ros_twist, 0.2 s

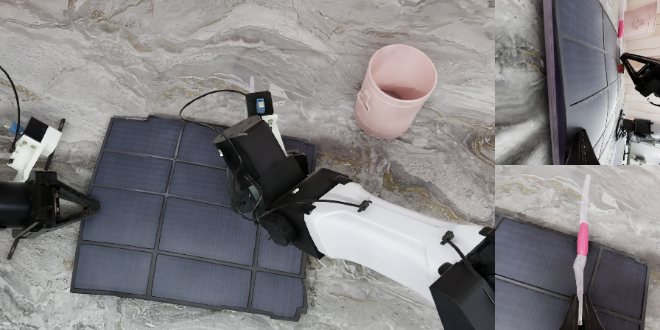R 383 -91 47, 63 2 -77, 11 -99 7, 5. L 332 142 36, 16 -85 -49, -10 -51 85, 0. Camera -5 -2 848, 44 -8 -90, -4 -100 7

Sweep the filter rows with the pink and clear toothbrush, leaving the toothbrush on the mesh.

right_twist: {linear: {x: -0.020, y: -0.073, z: -0.004}, angular: {x: -0.03, y: 0.04, z: -0.01}}
right_gripper: {position: 0.000}
left_twist: {linear: {x: -0.002, y: -0.004, z: 0.000}, angular: {x: 0.00, y: 0.00, z: 0.00}}
left_gripper: {position: 0.000}
